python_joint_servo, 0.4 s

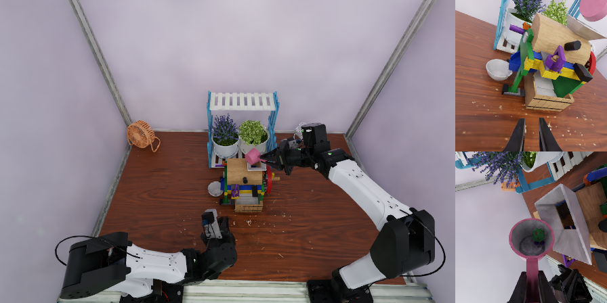R joints 16 89 76 -27 -46 73, 362 -68 261, 30 84 -45, -37 -33 -87, 12. L joints -77 75 19 24 -61 -52, 202 72 119, 94 -22 -27, -10 -92 37, 16. Camera -115 58 882, 64 0 -77, 0 -100 0
right.servo_j([0.287, 1.558, 1.324, -0.463, -0.801, 1.274])
right.gripper.move(0.012)
left.servo_j([-1.338, 1.317, 0.332, 0.424, -1.057, -0.901])
left.gripper.move(0.016)

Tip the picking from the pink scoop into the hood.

right.servo_j([0.205, 1.634, 1.245, -0.218, -1.099, 1.556])
right.gripper.move(0.000)
left.gripper.move(0.015)
